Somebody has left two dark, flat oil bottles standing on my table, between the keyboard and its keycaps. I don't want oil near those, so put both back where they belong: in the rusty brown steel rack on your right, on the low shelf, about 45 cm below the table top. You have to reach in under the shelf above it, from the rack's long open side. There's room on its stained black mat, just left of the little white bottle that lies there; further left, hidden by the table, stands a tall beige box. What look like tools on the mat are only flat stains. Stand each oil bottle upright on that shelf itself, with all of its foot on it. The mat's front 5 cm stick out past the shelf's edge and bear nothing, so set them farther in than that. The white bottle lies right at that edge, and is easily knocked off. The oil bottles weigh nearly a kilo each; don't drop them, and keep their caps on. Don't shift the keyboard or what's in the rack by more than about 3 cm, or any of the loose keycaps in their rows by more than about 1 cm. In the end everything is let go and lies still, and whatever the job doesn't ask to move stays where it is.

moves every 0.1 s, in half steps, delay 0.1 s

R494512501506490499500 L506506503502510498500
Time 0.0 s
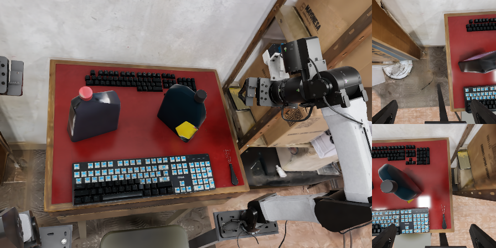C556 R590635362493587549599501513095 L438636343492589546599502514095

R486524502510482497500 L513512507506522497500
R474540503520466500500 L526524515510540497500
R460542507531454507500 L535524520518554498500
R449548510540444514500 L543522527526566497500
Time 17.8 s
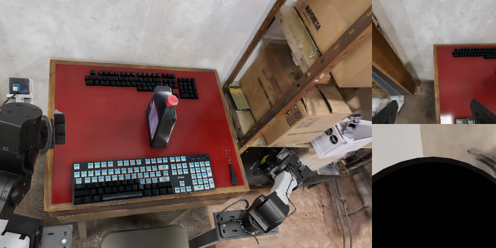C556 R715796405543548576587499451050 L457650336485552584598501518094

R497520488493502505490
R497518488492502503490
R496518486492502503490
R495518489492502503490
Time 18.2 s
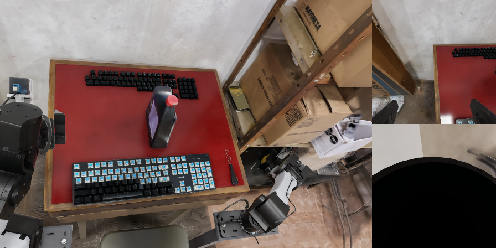C556 R716796405543549576587499451050 L457650336485552584598501518094

R495518489492502503490
R495518489492502503490
R495518489492502503534
R495516489494502503534
R495518489494502503529
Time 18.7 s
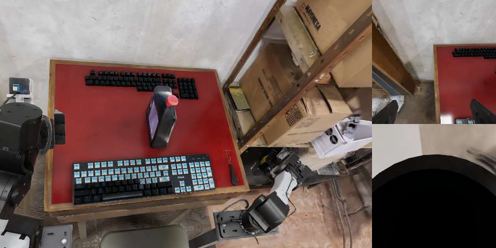C556 R716796404545549575586498450068 L457650336485552584598501518094

R489516493497498508500
R485516496499498508500
R483514496499496508500
R486512498499496508500
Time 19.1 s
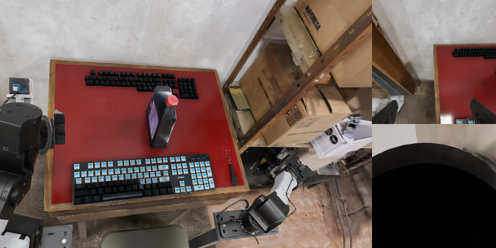C556 R717797404546550573586496449083 L457650336485552584598501518094

R482502486499498508500
R482486480
R477462460
R482436450507498495500
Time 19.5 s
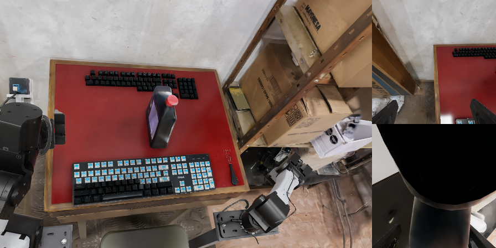C556 R711800399542556571587499450083 L457650336485552584598501518094

R477406426513500490500
R476386412516500484500
R465368403512500483500
R463360406510500483500
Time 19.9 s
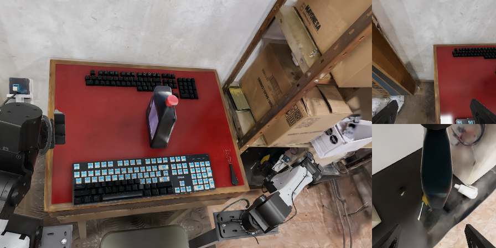C556 R701794381539562568585503448083 L457650336485552584598501518094

R466340417501504488500
R472326431493508491500
R476314446487512495506
R478316452482518500506
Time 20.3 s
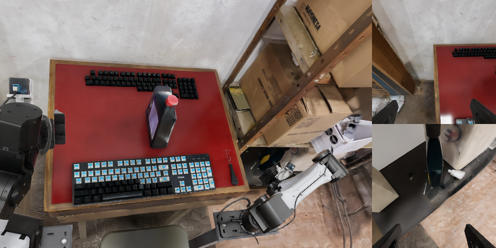C556 R689773363539567563583504445084 L457650336485552584598501518094

R464332454477522507507
R442352450474524515500
R420372451474526521505
R405386444475526525500
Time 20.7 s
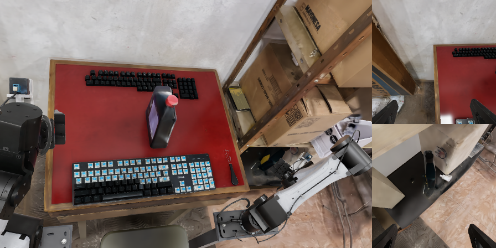C556 R684740358544571555579499438092 L457650336485552584598501518094

R395400444477526525500
R384410441477524525500
R373420442478518523500
R362428439478514521500
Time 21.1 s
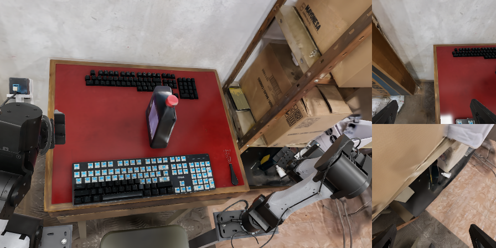C556 R670715356545573551575500434094 L457650336485552584598501517094

R352434440480506516500
R350440439479502512500
R350446439479494508500
R358440442482488502500
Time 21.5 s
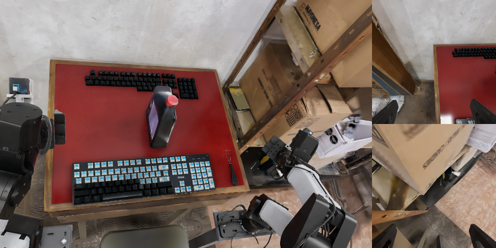C556 R645697355539573556580503440094 L457650336485552584598501517094

R366430453489478495500
R373426460495474491500
R376428470499470488500
R377428480505468487500
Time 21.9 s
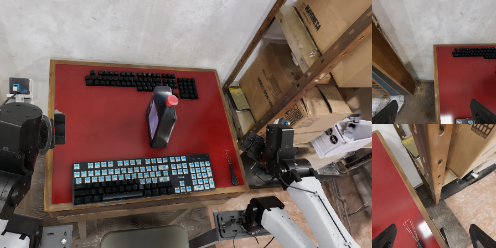C556 R616684352522573564593504464094 L457650336485552584598501517094

R378428486513468486500
R374428490519468490500
R368430491523468493500
R362430494528470497500
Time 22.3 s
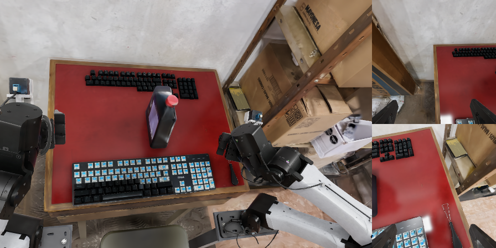C556 R589675348504571570600500494094 L457650336485552584598501517094

R357436496530474499500
R353438501533478504500
R358448512531486508500
R368452521532492512500
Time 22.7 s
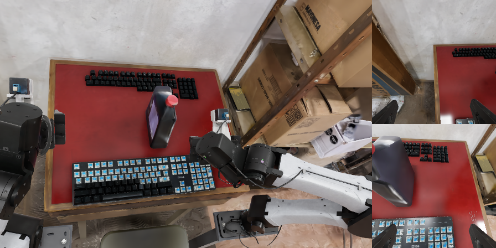C556 R564670345491566575598495517094 L457650336485552584598501517094

R387462535528500513500
R402470543526504513500
R426474543521506512500
R440474539519506510500
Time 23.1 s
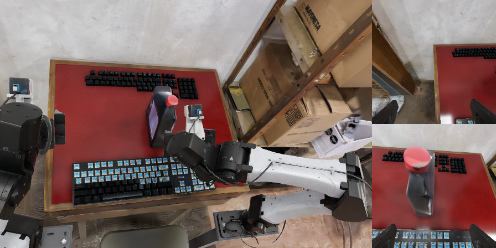C556 R547670348486559579598496520094 L457650336485552584598501517094

R463470530517506508500
R478470523515506506500
R492472515513506505500
R496474515510506503500
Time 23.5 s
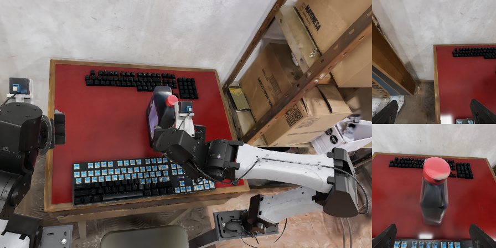C556 R541669350485556581598498520094 L457650336485552584598501517094

R495476513510504503500
R495478513510504503500
R497482510508504503500
R499488508506504501500
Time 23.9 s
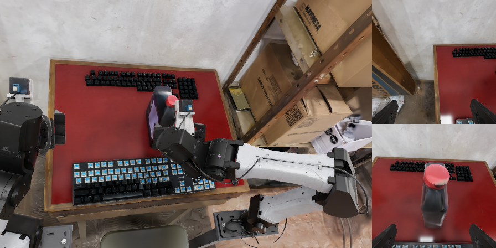C556 R541667351485553583598498519094 L457650336485552584598501517094

R498494504
hold
hold
hold
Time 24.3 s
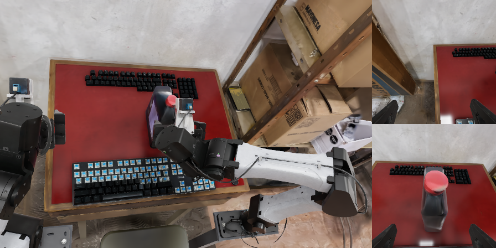C556 R540666352486551585598498518094 L457650336485552584598501517094

hold
R495522529
R490540557
R486558574
R482568569496494498500
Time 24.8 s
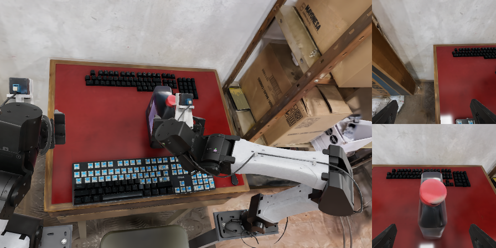C556 R541668359489550586599498514094 L457650336485552584598501517094

R476560553496490500500
R475550545496488502500
R477538531496488504500
R482534522496490504500
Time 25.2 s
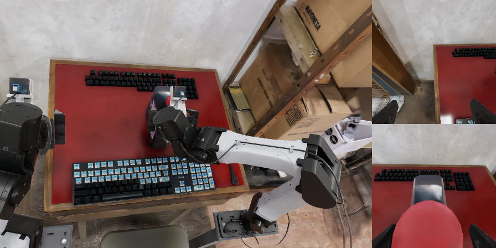C556 R539676369490551586599497514094 L457650336485552584598501517094

R487526508496490502460
R490522499496492502460
R493520495496492500460
R497520494494494499460
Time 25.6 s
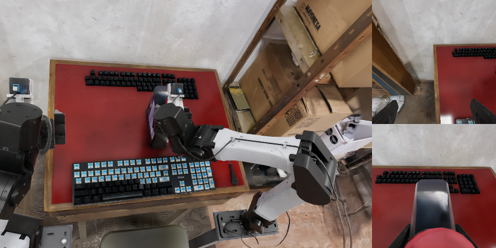C556 R538677372488550586599498515054 L457650336485552584598501517094

R497522492494494499460
R497522492494494499460
R497522492494494499460
R499522492494494499490
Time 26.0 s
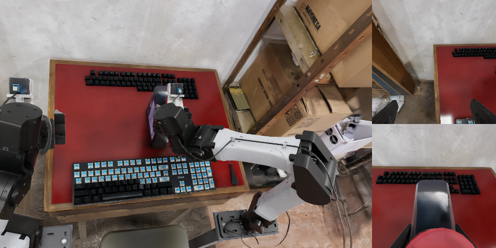C556 R537677372487550586599498515052 L457650336485552584598501517094

R499522492494496499490
R494460505505500509490
R488398516515506522490
R488356517519508528490
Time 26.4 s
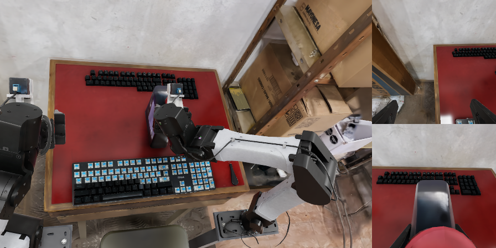C556 R537677372487549586599498516052 L457650336485552584598501517094

R490314519524508535490
R510290517526506535490
R530266517528506537490
R564256511528502535490
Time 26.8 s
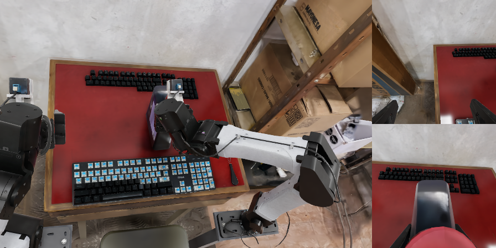C556 R538673371486555583598496519052 L457650336485552584598501517094

R589260504528498531490
R610286489525492527490
R620314478525488521490
R623342466522484518490
